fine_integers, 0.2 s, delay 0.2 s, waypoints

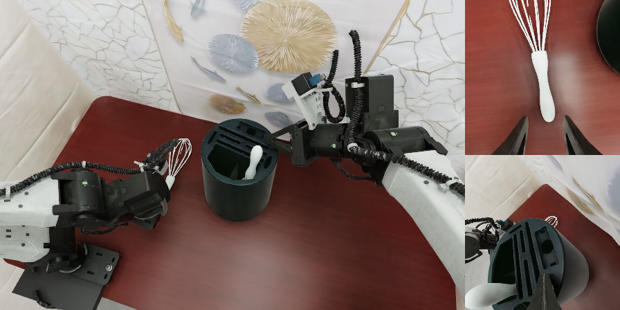R 286 -55 225, 12 85 -52, 76 -42 -50, 0. L 155 174 52, 42 -6 -90, -13 -99 1, 39. Camera -28 -64 717, 46 13 -88, 27 -96 0
28594,-5505,22497,-20118,-8568,-6382,0,15463,17419,5220,30220,-1933,6787,3949

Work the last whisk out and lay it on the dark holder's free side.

28514,-6691,19698,-21263,-8065,-5721,0,15304,14261,13220,27655,-6498,7514,4520
